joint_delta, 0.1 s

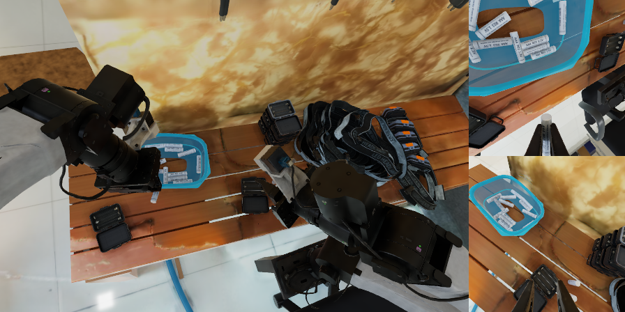R joints 35 29 28 -40 10 -4, 194 -209 146, 70 29 -65, 50 -85 16, 25. L joints -42 113 94 -67 25 -21, 244 -6 115, -23 -36 -91, -32 -85 42, 9. Camera 89 -30 615, 32 -26 -91, -32 -93 16

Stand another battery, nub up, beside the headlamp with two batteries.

R559486499537545481501 L503484519486574359497
